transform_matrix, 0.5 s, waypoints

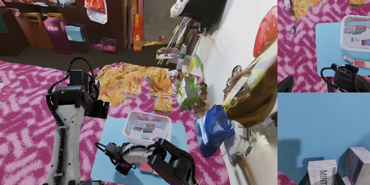R 174 125 42, 10 -2 -99, 90 -42 10, 35. L 277 269 403, 44 -2 -90, -3 -100 1, 94. Camera -81 64 934, 68 4 -73, 10 -99 3
right matrix: 0.421 0.901 0.099 0.174 0.906 -0.422 -0.018 0.125 0.026 0.098 -0.995 0.042; gripper: 0.035
left matrix: 0.895 -0.028 0.445 0.277 -0.022 -1.000 -0.020 0.269 0.445 0.008 -0.895 0.403; gripper: 0.094

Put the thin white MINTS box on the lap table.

right matrix: 0.410 0.907 0.098 0.165 0.912 -0.410 -0.021 0.121 0.021 0.098 -0.995 0.037; gripper: 0.034
left matrix: 0.895 -0.029 0.445 0.277 -0.022 -1.000 -0.020 0.269 0.445 0.008 -0.895 0.403
